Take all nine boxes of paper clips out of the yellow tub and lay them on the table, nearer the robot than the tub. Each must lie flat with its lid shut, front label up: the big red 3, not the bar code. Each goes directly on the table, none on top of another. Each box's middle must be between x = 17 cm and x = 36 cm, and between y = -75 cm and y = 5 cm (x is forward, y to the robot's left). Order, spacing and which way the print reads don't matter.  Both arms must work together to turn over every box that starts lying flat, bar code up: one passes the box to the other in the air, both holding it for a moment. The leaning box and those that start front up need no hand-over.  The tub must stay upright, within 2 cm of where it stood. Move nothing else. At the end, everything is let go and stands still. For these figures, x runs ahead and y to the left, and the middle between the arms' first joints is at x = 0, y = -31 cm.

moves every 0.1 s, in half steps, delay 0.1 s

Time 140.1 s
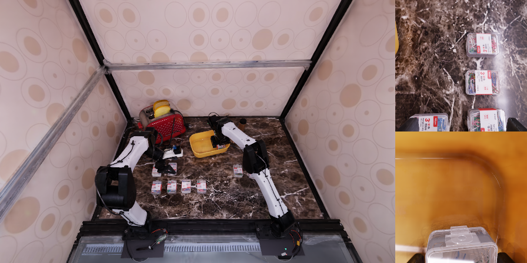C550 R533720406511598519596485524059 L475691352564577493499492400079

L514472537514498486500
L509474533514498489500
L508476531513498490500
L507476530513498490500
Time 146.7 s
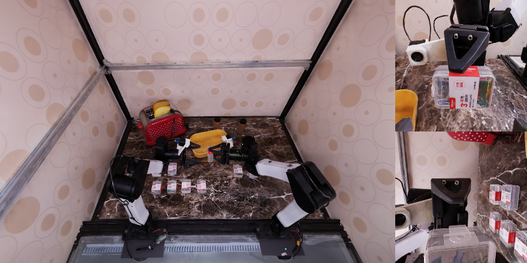C550 R515675365403514519514599501050 L506677363600502500500497400091

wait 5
L506500500
L514500500
L533500502
L542500503501500501500
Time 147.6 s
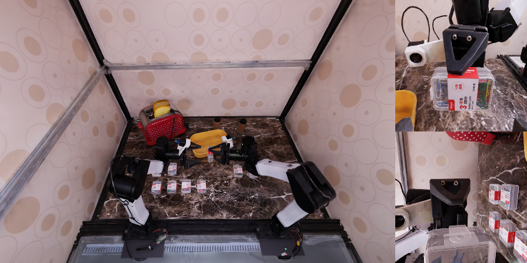C550 R515675365403514519515599500050 L508678362600502499499497400091

L540500506
L532500508
L527502510
L525502509
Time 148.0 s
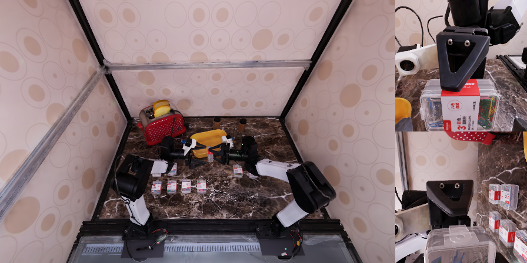C550 R515675365403514519515599500050 L514678362600502498498498400091

L523500506
L520500506
L514500506
L515502507
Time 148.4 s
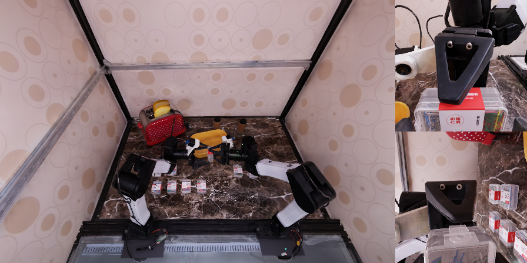C550 R515675365403514519515599500050 L518678362600502498498499400091

L517500506
L515500504
L510500504
L503500506
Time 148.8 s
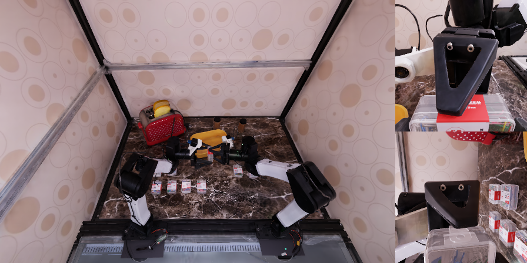C550 R515675365403514519515599500050 L520678362600502498498499400091

L500500506
L501498504
L501498504
hold
hold
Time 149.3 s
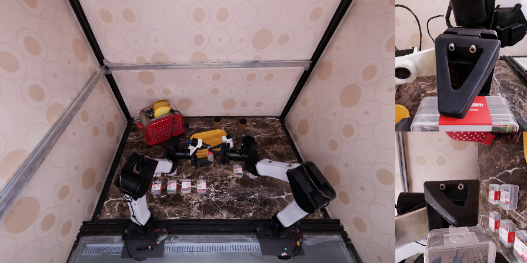C550 R516675365403514519515599500050 L520678363600502499499499400091

hold
L500502500497500500460
L500502500500500500460
L500500500500500500460
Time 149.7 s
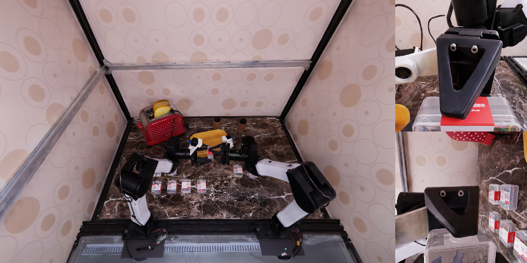C550 R516675366403514519515599500050 L520678363600503499499499400070

L499500501500498500460
L499500501500498500460
L499500501500498500460
hold
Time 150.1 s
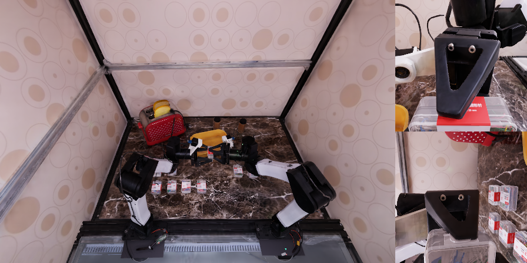C550 R516675366403514520515599500050 L520678362600503499499498400068

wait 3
R499500499500500500521
R499500499500500500521
R499500499500500500518
L499500496
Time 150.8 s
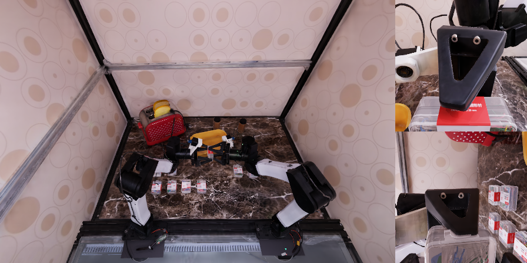C550 R516675366403514520515599500069 L520678363600503501501498400068

L499500493
L499500493
L499500493
L500500494
R513500499 L500500494
R527500499 L500498494
R566500500500500492500 L485498496
R600494500500500486500 L469498497
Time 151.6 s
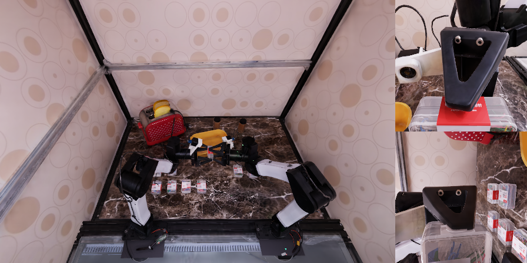C550 R517676365403515519515599499069 L520678363600503501501498400068

R617490498502498462500 L449510496503502520490
R612498489499494442500 L432518502504500541490
R589504480497490431500 L434524498505502562490
R585520470490492423500 L441538493504506579490
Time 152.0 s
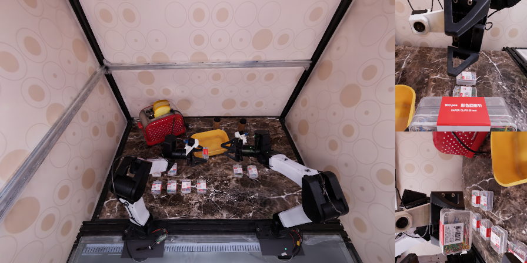C550 R533672369407529523530595503069 L513680364599512502502497400068

R574534464487496432500 L439568486496504596490
R561534466485498445500 L431586478491502612490
R542534468485498464500 L421588473491504623490
R529522478489500477500 L417592469490506627490
